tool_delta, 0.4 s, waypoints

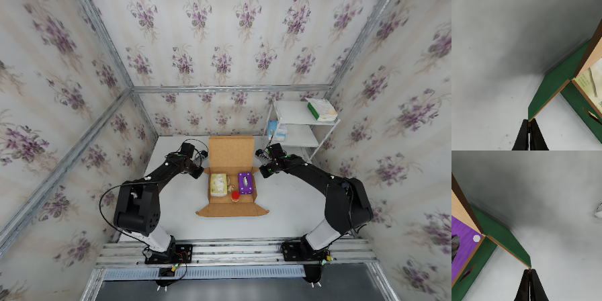R 216 704 437, -23 90 38, 84 -1 55, 3. L -147 706 429, 26 91 33, 79 0 -62, 3. Camera 788, 0 77 64, 100 -1 0

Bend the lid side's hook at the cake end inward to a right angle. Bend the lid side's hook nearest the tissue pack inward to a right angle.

R495489497481501542497 L498509500520503459497
